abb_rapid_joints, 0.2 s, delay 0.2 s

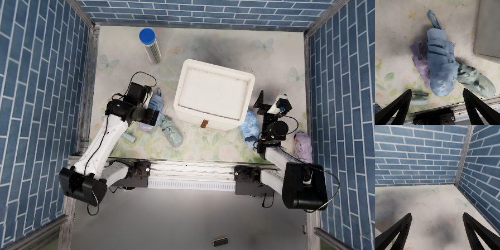R joints -1 84 11 69 8 -2, 361 -334 147, 98 -15 -9, -15 -99 5, 92. L joints -18 82 62 -62 2 -3, 254 223 119, 12 -6 -99, -26 -97 3, 92. Camera 124 24 926, 11 1 -99, 5 -100 -1
T_ROB_R: MoveAbsJ [-0.7,84.1,10.8,68.7,7.6,-2.3], vmax, fine, tool0;
T_ROB_R: g_MoveTo 91.6;
T_ROB_L: MoveAbsJ [-17.6,82.3,61.7,-61.7,1.5,-2.5], vmax, fine, tool0;
T_ROB_L: g_MoveTo 91.6;

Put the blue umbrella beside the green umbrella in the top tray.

T_ROB_L: MoveAbsJ [-17.7,82.0,50.7,-50.3,1.8,-3.9], vmax, fine, tool0;
